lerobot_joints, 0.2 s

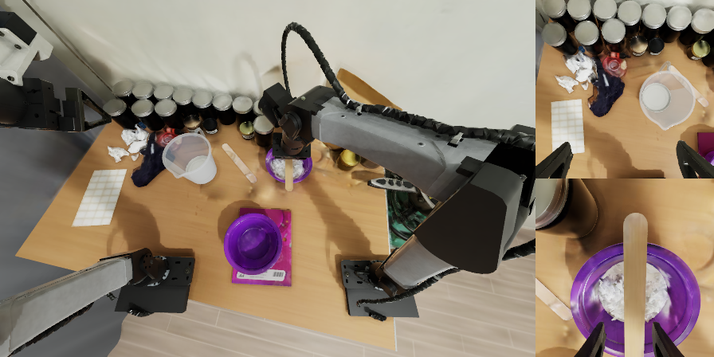R joints 41 112 92 -58 10 41, 334 -58 105, 25 0 -97, -3 -100 -1, 44. L joints 12 75 96 -81 5 12, 277 351 325, 51 1 -86, -3 -100 -3, 93. Camera 57 -2 572, 38 1 -92, 2 -100 0
{"right_j1.pos": 40.6, "right_j2.pos": 112.2, "right_j3.pos": 91.6, "right_j4.pos": -58.1, "right_j5.pos": 9.6, "right_j6.pos": 41.4, "right_grip.pos": 47, "left_j1.pos": 11.8, "left_j2.pos": 74.9, "left_j3.pos": 96.0, "left_j4.pos": -81.0, "left_j5.pos": 5.3, "left_j6.pos": 12.3, "left_grip.pos": 100}

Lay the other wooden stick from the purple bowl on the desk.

{"right_j1.pos": 40.3, "right_j2.pos": 110.7, "right_j3.pos": 90.8, "right_j4.pos": -58.5, "right_j5.pos": 10.1, "right_j6.pos": 41.9, "right_grip.pos": 47, "left_j1.pos": 11.8, "left_j2.pos": 74.9, "left_j3.pos": 96.0, "left_j4.pos": -81.0, "left_j5.pos": 5.3, "left_j6.pos": 12.3, "left_grip.pos": 100}
